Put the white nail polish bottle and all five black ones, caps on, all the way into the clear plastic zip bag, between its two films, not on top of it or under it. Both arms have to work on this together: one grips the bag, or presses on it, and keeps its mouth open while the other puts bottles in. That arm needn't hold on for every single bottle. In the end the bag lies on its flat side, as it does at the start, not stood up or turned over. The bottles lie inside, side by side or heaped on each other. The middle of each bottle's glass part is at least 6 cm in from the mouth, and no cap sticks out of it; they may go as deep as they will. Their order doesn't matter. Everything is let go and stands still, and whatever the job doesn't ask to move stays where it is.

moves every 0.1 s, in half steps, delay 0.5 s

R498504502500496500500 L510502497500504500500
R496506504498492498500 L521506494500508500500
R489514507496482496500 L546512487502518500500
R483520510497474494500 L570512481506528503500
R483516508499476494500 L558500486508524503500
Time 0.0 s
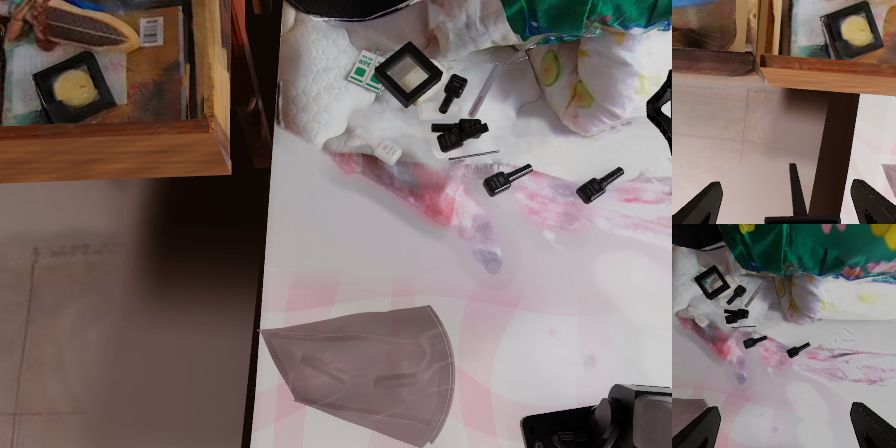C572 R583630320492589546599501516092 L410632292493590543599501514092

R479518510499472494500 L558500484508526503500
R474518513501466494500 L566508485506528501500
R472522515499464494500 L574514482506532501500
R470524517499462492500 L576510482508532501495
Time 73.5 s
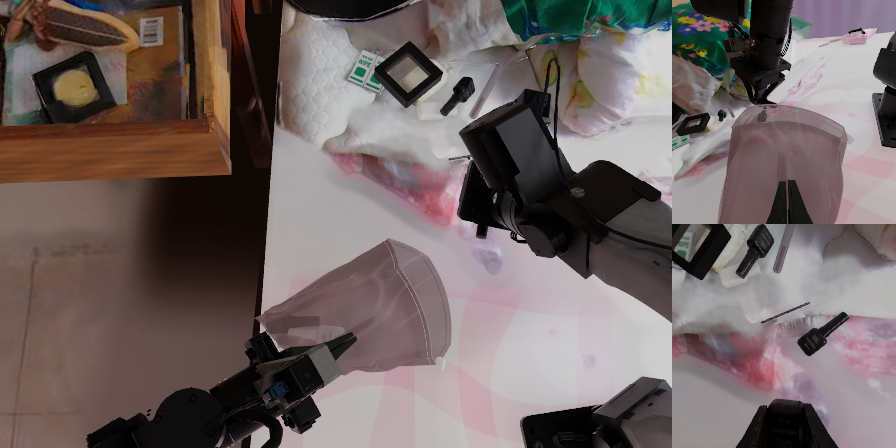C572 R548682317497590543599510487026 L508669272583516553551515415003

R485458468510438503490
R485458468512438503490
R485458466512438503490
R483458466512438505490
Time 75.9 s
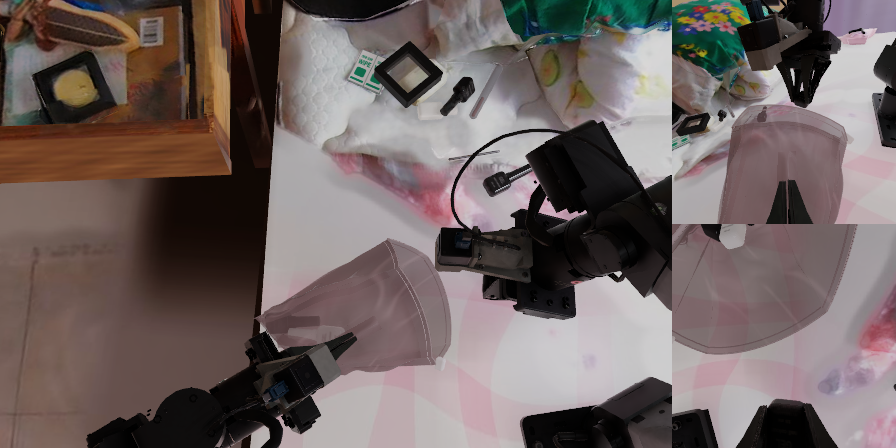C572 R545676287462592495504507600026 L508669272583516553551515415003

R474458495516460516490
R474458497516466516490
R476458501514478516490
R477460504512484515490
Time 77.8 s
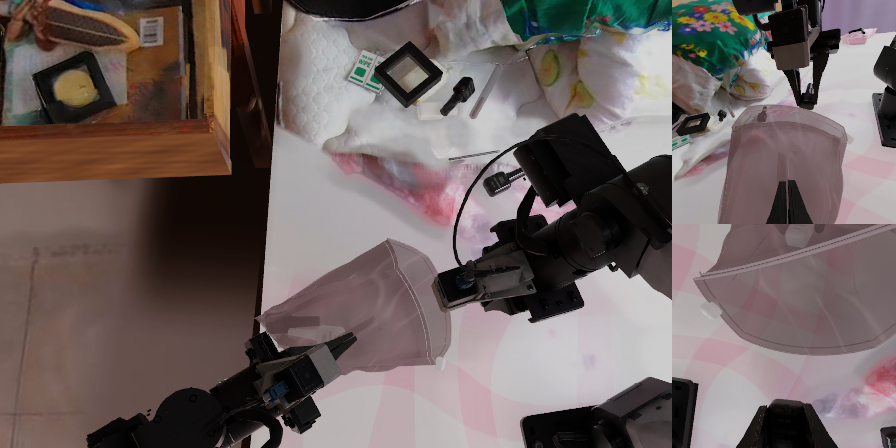C572 R544676284462591484468503595026 L508669272583516553551515415003

R494482501507498507490
R494482499505498507490
R496482500505498507490
R496482500505498507490
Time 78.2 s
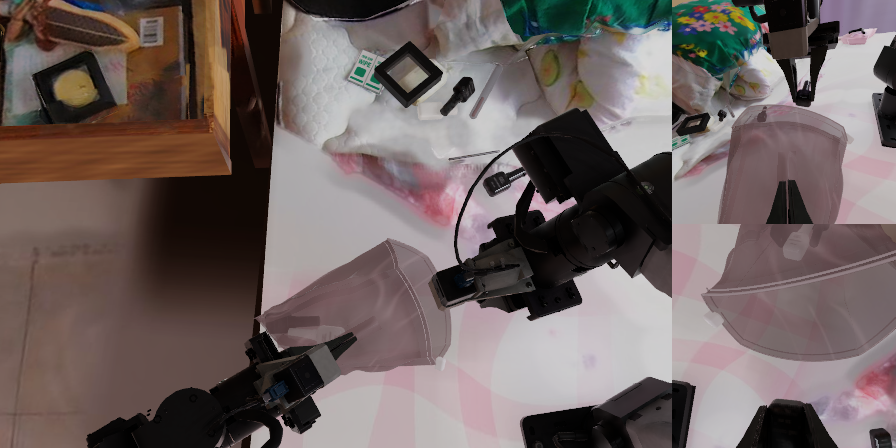C572 R542674284460590485466501594026 L508669272583516553551515415003

R496482500506498505490
R496482502506498505490
R496482502508498505490
R496482502508500505490
R492480499508500505490
R488478497506500505490
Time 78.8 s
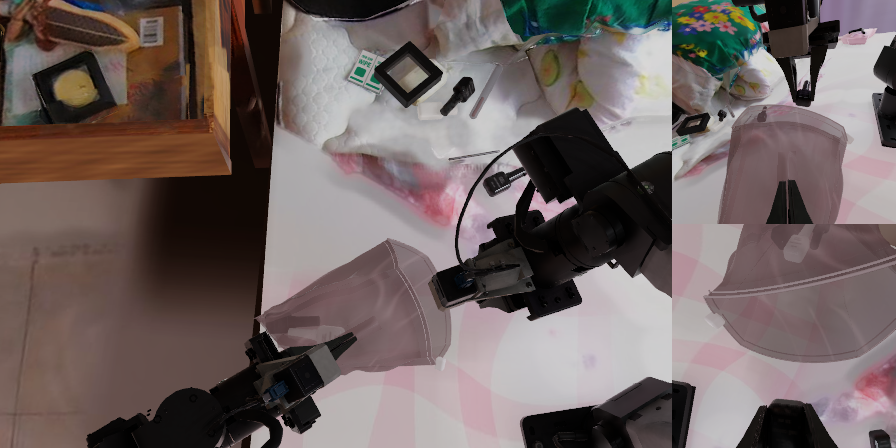C572 R542673284460590484466501594026 L508669272583516553551515415003

R477474492506500505490
R467468491506502505490
R455472487504504502490
R451476489504506502490
R453490491504508502490
R460498496504510500490
R470506497502510498490
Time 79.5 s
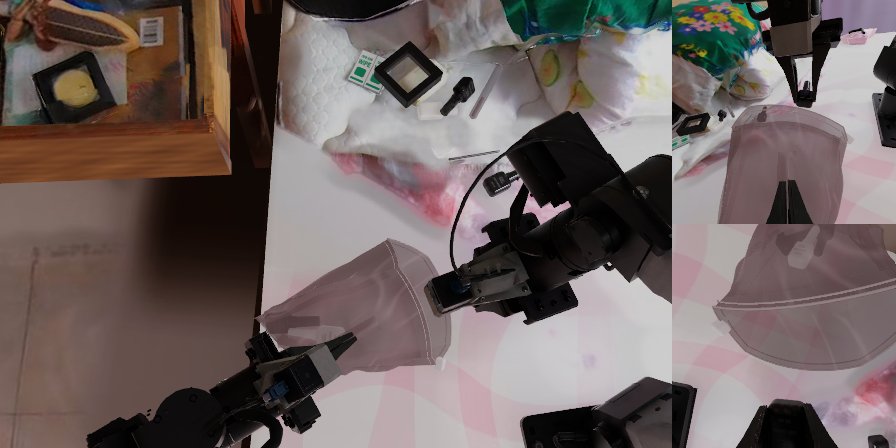C572 R540672283460590484463501593026 L508669272583516553551515415003

R484506498500510498490
R488508499500508498490
R490510499500508498490
R490514497500506496490
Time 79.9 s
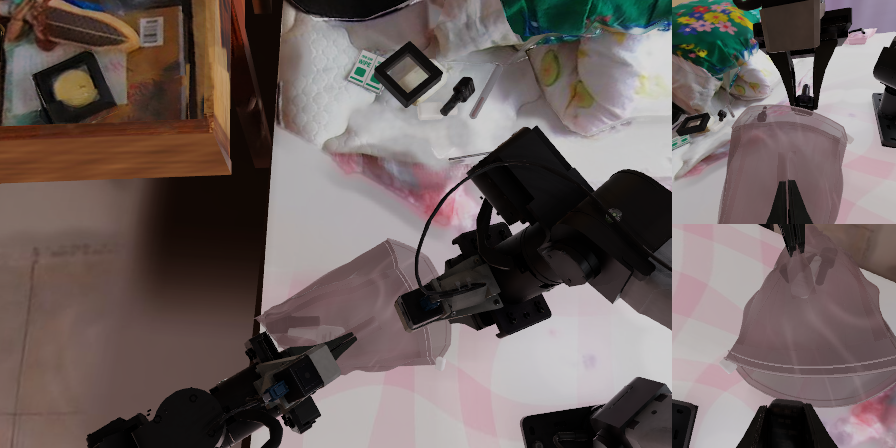C572 R532671280458589484461499592026 L508669272583516553551515415003

R490518495498506496490
R494518495498506496490
R495518493
R491516489
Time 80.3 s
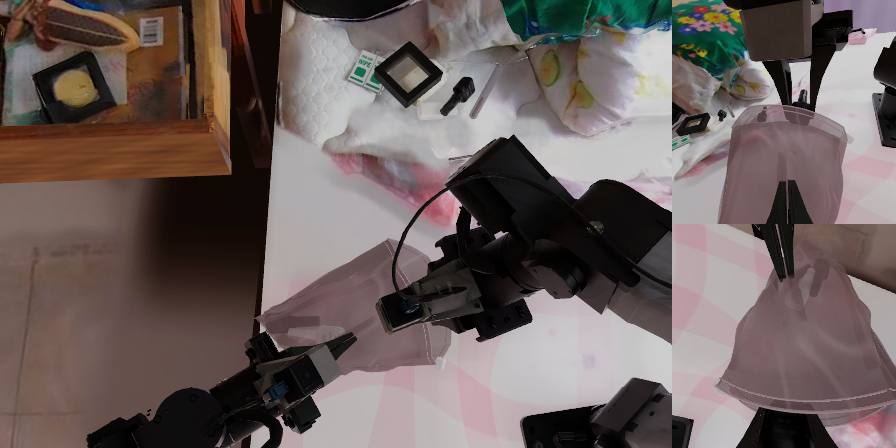C572 R528671279457589486463497593026 L508669272583516553551515415003

R493516487
R493512485
R493510485494500501490 L502498496
R493510485494500501490 L502498496
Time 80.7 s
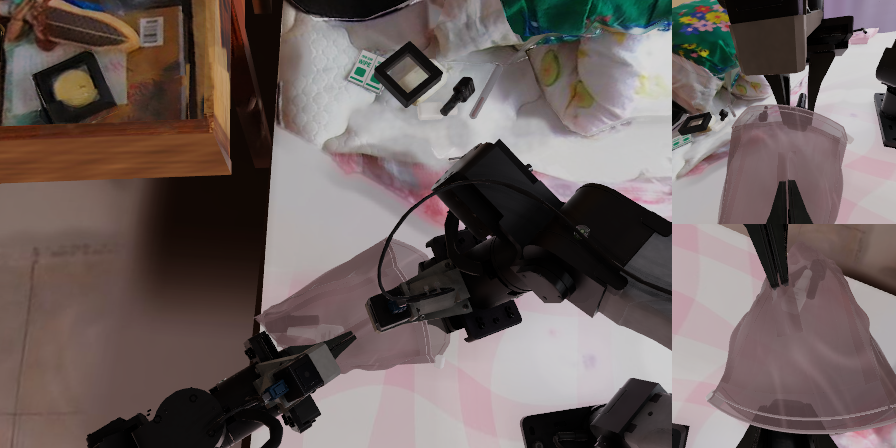C572 R526672280458590488465497593026 L508669272583516554552515416003

R493510485494500501490 L502498496
R493508485494500501490
R493508485494500503490
R493508485494500503490
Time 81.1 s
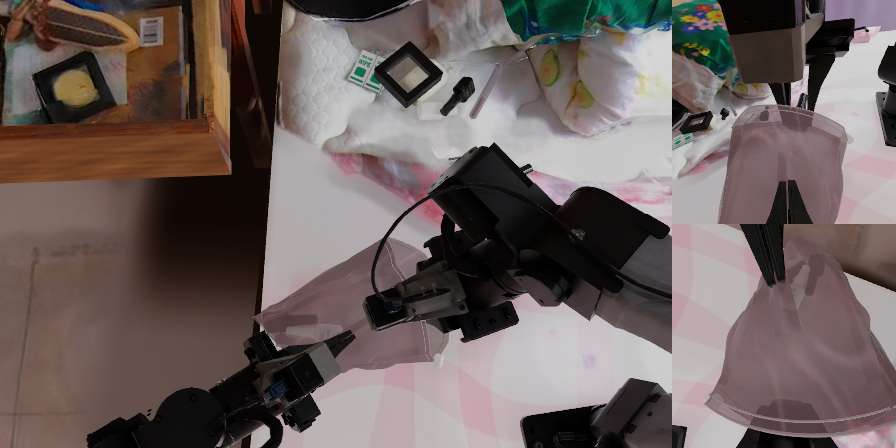C572 R526673280459591489466496594026 L508669273582516554552515416003

R493508485494500503490
R493508485494500503490
R493508485494500503490
R493504485494498503490
R493504485494498503490
R493502487496498504490
R493502487496498504490
R493500487496498504490
R493500489496498504490
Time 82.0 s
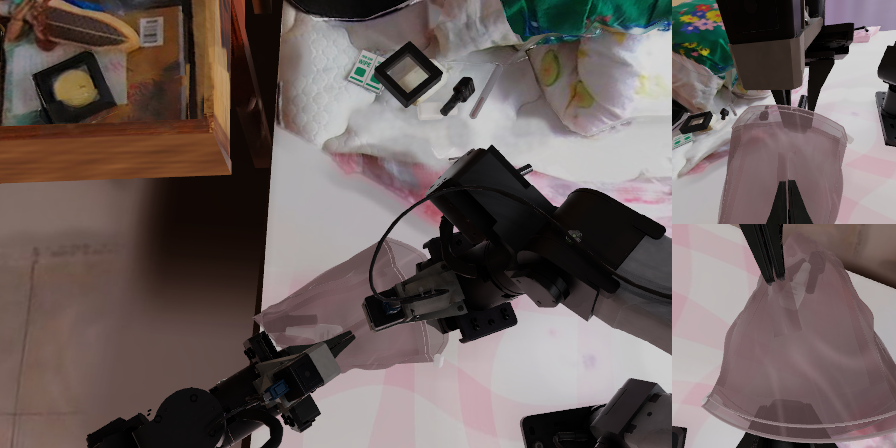C572 R526674280460591489466496594026 L508669272583516554552515416003

R493500489496498504490
R493502489495498508490
R493504489493498509490
R493508487490498515490
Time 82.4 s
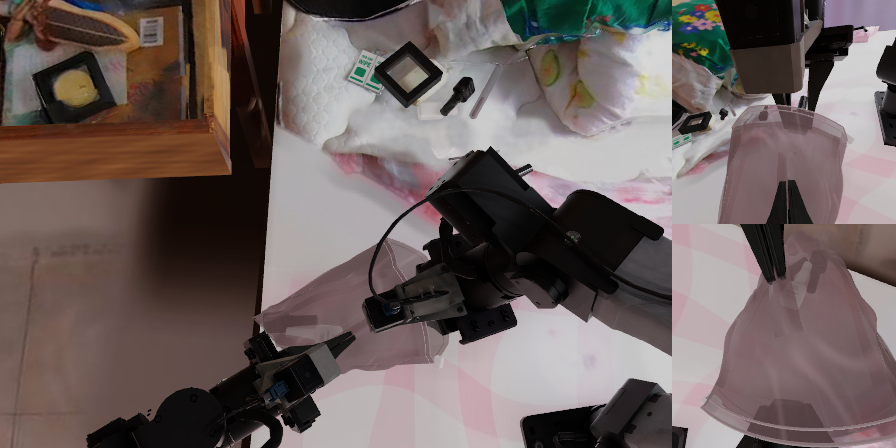C572 R526674280460591489466497594026 L508669272583517554552515416003

R493510489490498519490 L502496500
R493506489490496521490 L502496502
R493500489492496519490 L502496502
R495494491496496516515 L502496502
R497490494499496512515
R497488494499496510512 L502494502
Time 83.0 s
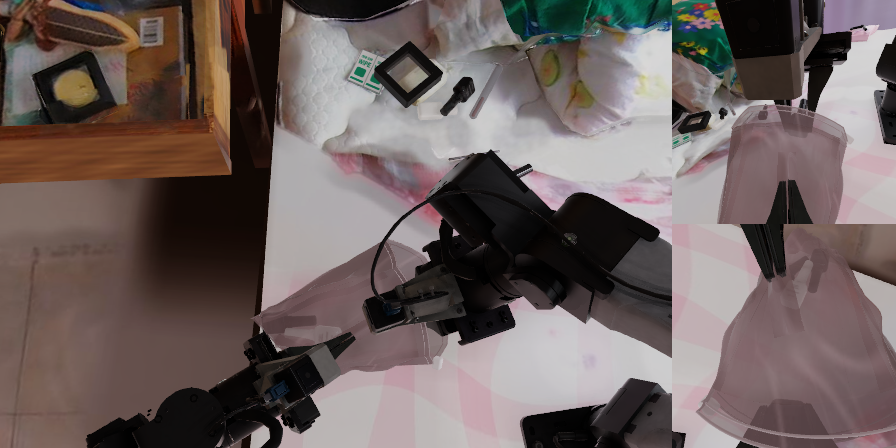C572 R526676279458590487467498594026 L508670272583517553551515416003

R499488492499496508500 L499496506
R499488494499498508500 L499496506
R499488494499498508500 L499496506
R507484495499498508500 L499496506
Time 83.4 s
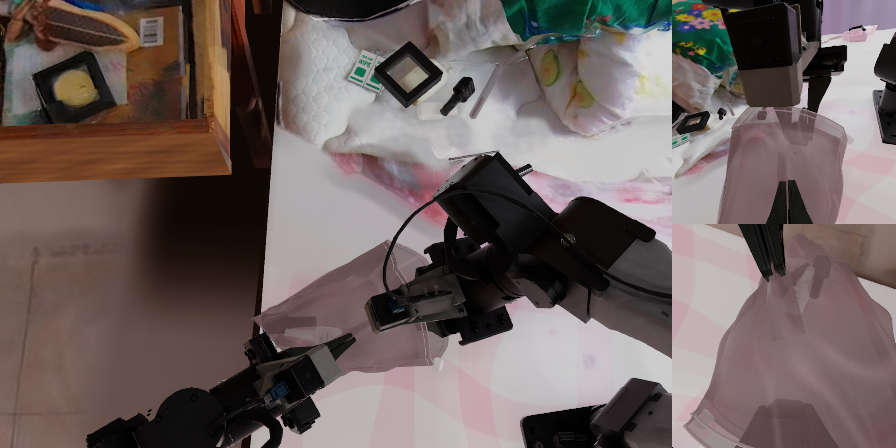C572 R525678279453587484467499594033 L508669272583517552550515415003

R512480497499498508500 L499496506
R532472503499498508500 L497496508
R547464511501498506500 L497498508
R560454524507498507500 L497498508
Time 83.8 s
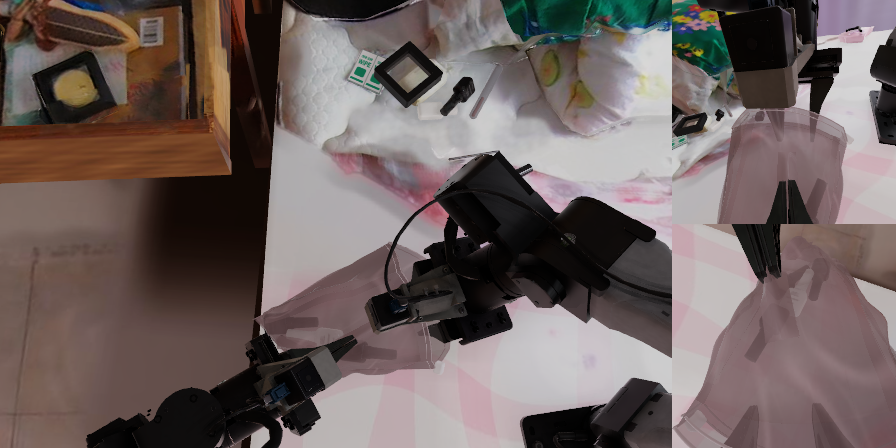C572 R525678279453587484467499594039 L508669271584517552550515415003

R563446535511496507500 L497498508
R552444544515502510500 L497498508
R542450545517508512500 L497498508
R530462541515520510500 L497498508
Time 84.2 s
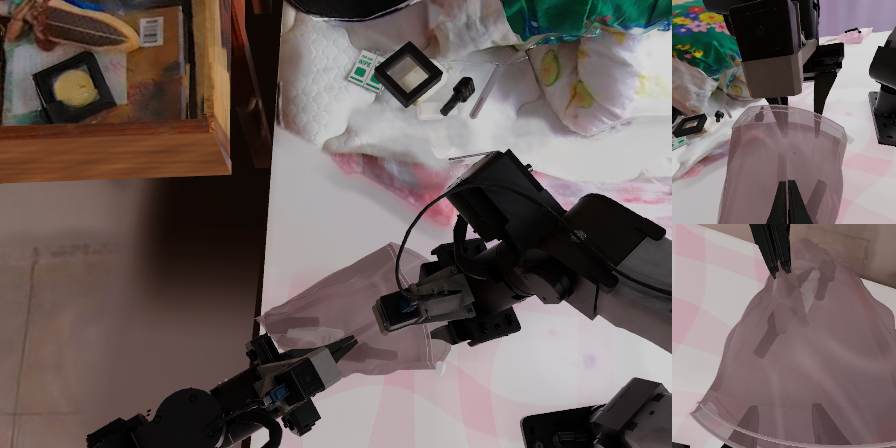C572 R528677278452586480467503594039 L508669271584516551549515414003

R520470540511530507500 L497498508
R514476540505540507500 L497498508
R512484539501550506500 L497498508
R514492536495554506500 L497498508
